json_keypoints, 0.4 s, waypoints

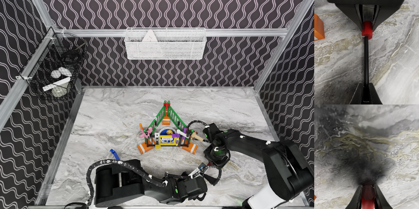R 228 -200 13, 1 1 -100, -75 -66 -1, 19. L 147 -114 16, 50 -51 -69, -72 -70 0, 11. Camera -125 56 891, 63 1 -78, 0 -100 -1
{"right": {"points": [226.5, -201.6, 133.2, 242.2, -187.3, 13.5, 213.0, -213.2, 13.0]}, "left": {"points": [87.1, -52.3, 99.8, 136.5, -124.7, 16.4, 158.4, -103.3, 16.5]}}

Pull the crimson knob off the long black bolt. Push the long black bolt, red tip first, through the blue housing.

{"right": {"points": [213.9, -212.2, 137.2, 225.0, -201.8, 17.3, 203.1, -221.2, 17.2]}, "left": {"points": [86.7, -51.0, 102.1, 141.2, -119.2, 19.2, 155.7, -104.7, 19.3]}}
